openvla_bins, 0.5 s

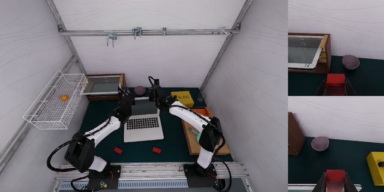R 74 -27 852, -7 -36 93, 100 -7 5, 26. L -117 -16 838, -9 -61 79, 100 -7 5, 27. Camera 890, 0 -66 -75

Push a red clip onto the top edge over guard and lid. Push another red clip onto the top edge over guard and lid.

129 139 137 126 128 127 1 128 136 134 129 127 128 0
